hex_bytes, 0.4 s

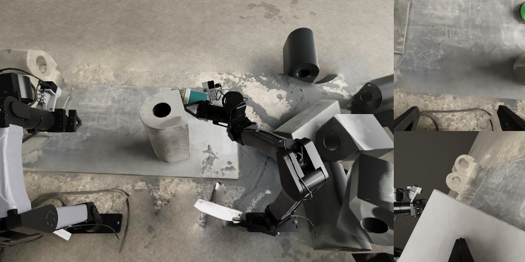R -35 633 474, -96 4 28, 16 89 43, 0. L -426 586 371, -1 89 46, 100 -1 3, 92. Camera 904, 1 86 51, 100 -1 0

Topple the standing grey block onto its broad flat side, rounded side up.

8C38928E488B6C982DFFF800800800800800800000
